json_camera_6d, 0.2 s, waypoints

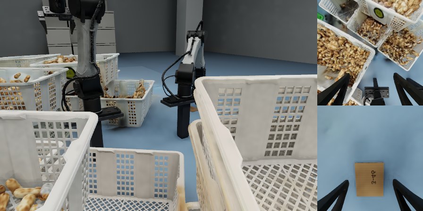R 219 -10 1438, -20 81 55, 81 -18 56, 94. L -423 -318 907, -24 70 67, 87 -16 47, 94. Camera 486, 0 -95 -32
{"right": {"position": [0.219, -0.010, 1.438], "rotation": [-0.550, -0.560, 0.619, 0.810, -0.177, 0.560], "gripper": 0.094}, "left": {"position": [-0.423, -0.318, 0.907], "rotation": [-0.437, -0.693, 0.573, 0.867, -0.155, 0.473], "gripper": 0.094}}

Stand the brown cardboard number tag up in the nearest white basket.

{"right": {"position": [0.216, 0.005, 1.442], "rotation": [-0.549, -0.558, 0.623, 0.811, -0.176, 0.558], "gripper": 0.094}, "left": {"position": [-0.423, -0.318, 0.907], "rotation": [-0.437, -0.693, 0.573, 0.868, -0.155, 0.472], "gripper": 0.094}}
